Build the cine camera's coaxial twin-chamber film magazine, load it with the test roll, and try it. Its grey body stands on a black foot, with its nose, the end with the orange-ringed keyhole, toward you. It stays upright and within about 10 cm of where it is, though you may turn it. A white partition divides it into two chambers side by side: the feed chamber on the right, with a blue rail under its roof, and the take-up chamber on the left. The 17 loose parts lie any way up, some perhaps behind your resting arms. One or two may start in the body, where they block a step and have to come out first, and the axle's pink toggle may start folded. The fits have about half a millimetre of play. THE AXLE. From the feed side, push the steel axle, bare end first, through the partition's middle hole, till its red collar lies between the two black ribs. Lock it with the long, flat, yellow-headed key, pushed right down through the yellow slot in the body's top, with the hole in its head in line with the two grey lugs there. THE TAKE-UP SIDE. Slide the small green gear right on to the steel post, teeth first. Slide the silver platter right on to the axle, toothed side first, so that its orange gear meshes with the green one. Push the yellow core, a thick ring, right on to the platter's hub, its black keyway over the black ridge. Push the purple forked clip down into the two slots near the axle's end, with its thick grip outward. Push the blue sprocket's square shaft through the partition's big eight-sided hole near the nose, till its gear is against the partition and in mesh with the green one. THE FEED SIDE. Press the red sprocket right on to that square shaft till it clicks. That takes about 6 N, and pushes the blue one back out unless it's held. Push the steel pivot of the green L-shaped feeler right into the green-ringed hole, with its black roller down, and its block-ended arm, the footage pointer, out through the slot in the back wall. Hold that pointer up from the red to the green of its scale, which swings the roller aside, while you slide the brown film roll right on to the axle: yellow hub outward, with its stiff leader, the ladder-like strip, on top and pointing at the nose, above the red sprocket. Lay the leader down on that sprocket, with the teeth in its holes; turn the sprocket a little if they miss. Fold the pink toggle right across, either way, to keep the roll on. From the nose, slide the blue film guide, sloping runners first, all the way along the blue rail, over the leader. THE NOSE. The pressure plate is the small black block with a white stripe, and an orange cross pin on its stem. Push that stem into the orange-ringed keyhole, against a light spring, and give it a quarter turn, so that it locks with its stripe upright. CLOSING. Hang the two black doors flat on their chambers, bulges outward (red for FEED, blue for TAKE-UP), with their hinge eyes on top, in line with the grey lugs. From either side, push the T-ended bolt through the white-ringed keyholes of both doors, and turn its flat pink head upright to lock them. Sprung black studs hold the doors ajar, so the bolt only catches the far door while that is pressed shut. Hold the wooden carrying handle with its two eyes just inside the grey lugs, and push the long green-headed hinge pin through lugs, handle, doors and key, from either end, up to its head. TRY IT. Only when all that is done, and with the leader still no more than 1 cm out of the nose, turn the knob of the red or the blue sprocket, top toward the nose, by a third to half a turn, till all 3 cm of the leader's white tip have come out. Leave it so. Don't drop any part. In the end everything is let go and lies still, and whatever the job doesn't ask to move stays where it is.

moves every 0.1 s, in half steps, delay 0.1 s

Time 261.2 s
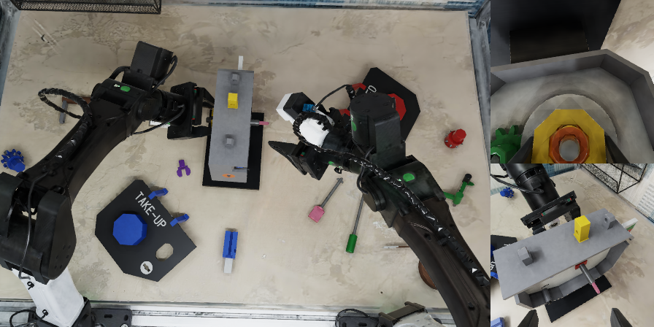C572 R515691322428551547553497585057 L487719338573568509505481598064

L496504501
L494506500
L494506500
L494506500
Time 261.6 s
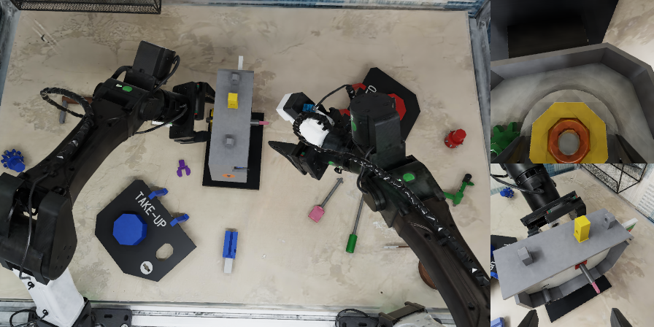C572 R515691322428551547553497585057 L488719338573568509505481598065

L494504500
L487496501
L479488501
L465472499
